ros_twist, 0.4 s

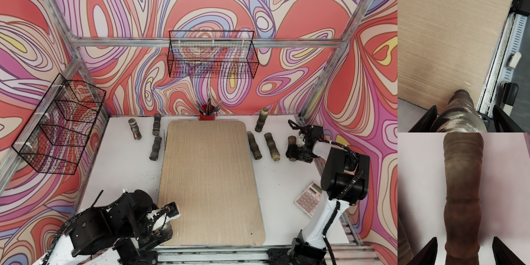R 442 -429 25, 42 -3 -91, -25 -96 -9, 66. L 70 161 201, 19 -55 -81, -94 -35 2, 65. Camera -112 61 894, 63 -2 -78, -2 -100 1

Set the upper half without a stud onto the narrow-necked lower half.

right_twist: {linear: {x: 0.003, y: -0.002, z: -0.010}, angular: {x: -0.01, y: -0.01, z: -0.01}}
right_gripper: {position: 0.061}
left_twist: {linear: {x: 0.003, y: 0.004, z: 0.129}, angular: {x: -0.16, y: 0.00, z: 0.18}}
left_gripper: {position: 0.070}
